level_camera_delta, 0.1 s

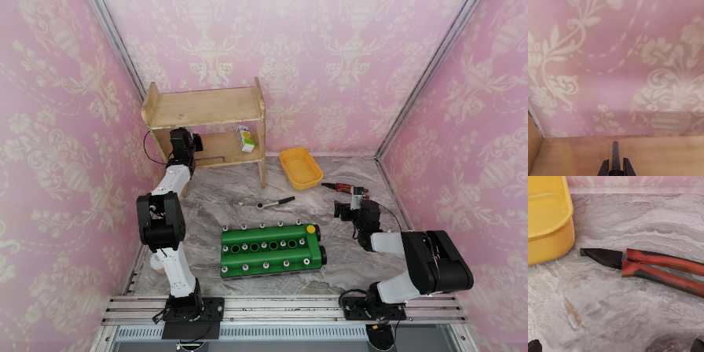R 353 797 503, -3 44 90, 100 2 3, 95. L -311 609 723, -14 22 96, 99 0 14, 10. Camera 885, 0 77 63, 100 0 0

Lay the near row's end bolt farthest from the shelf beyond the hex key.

R500500500 L497521503495500499490
